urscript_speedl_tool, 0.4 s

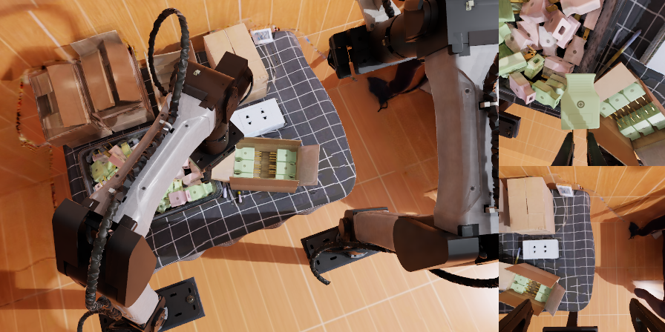R 180 499 362, -15 88 45, 95 0 32, 93. L -72 665 232, -6 100 -6, 74 8 67, 15. Camera 808, 0 95 31, 100 0 0

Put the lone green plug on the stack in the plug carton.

speedl(in_tool([0.000, 0.000, 0.000, 0.00, 0.00, 0.00]), a=5) # right
rq_move(0) # right
speedl(in_tool([-0.037, 0.048, -0.006, -0.04, 0.02, 0.68]), a=5) # left
rq_move(232) # left
